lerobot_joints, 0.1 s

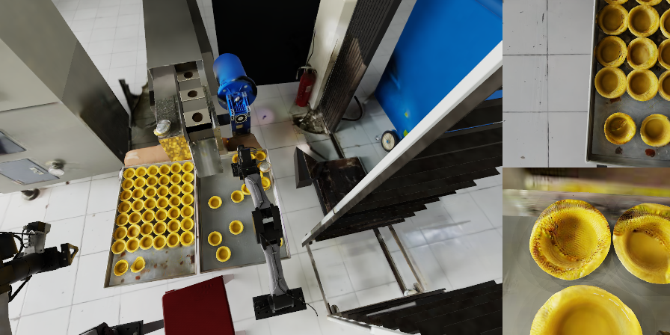R joints 4 141 121 -30 0 0, 629 -277 63, 63 5 -77, 7 -100 -1, 76. L joints 13 77 98 -84 5 11, 275 378 294, 44 2 -90, 3 -100 -1, 92. Camera 45 -217 1062, 49 -9 -87, -18 -98 0
{"right_j1.pos": 4.3, "right_j2.pos": 140.8, "right_j3.pos": 121.2, "right_j4.pos": -30.4, "right_j5.pos": 0.2, "right_j6.pos": -0.3, "right_grip.pos": 83, "left_j1.pos": 13.5, "left_j2.pos": 77.0, "left_j3.pos": 97.6, "left_j4.pos": -84.0, "left_j5.pos": 5.5, "left_j6.pos": 10.5, "left_grip.pos": 100}

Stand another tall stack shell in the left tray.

{"right_j1.pos": 4.1, "right_j2.pos": 142.9, "right_j3.pos": 123.1, "right_j4.pos": -30.8, "right_j5.pos": 0.0, "right_j6.pos": -0.4, "right_grip.pos": 83, "left_j1.pos": 13.5, "left_j2.pos": 77.0, "left_j3.pos": 97.6, "left_j4.pos": -84.0, "left_j5.pos": 5.5, "left_j6.pos": 10.5, "left_grip.pos": 100}
